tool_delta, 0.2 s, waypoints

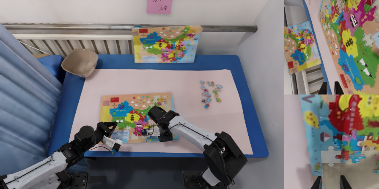R 100 872 198, 2 100 -1, -5 1 100, 26. L -152 786 230, 62 45 64, -31 90 -32, 12. Camera 904, -2 89 45, 100 2 0

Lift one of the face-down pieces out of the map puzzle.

R503500507499501500493 L500500500500500500499
